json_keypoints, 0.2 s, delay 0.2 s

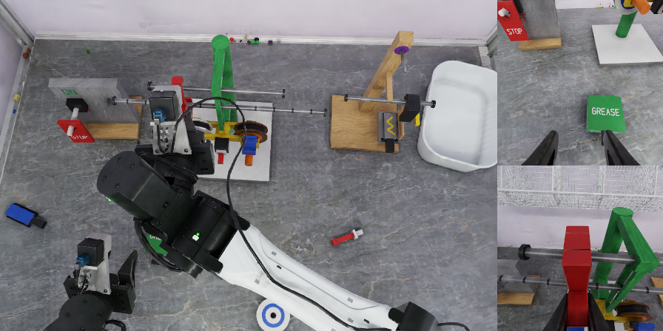R 407 112 281, 96 3 -29, 4 -100 3, 14. L 212 232 121, 83 -10 -55, -10 -99 3, 44. Camera 142 2 817, 33 1 -94, 3 -100 0
{"right": {"points": [292.3, 109.1, 315.6, 406.5, 129.3, 280.2, 407.7, 95.6, 281.1]}, "left": {"points": [112.9, 243.2, 187.7, 209.1, 199.6, 122.3, 215.5, 263.4, 120.6]}}

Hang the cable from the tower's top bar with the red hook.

{"right": {"points": [307.1, 103.5, 350.4, 416.9, 114.5, 302.1, 416.8, 94.5, 301.6]}, "left": {"points": [102.5, 201.6, 136.5, 189.9, 151.4, 64.1, 201.5, 214.1, 62.7]}}
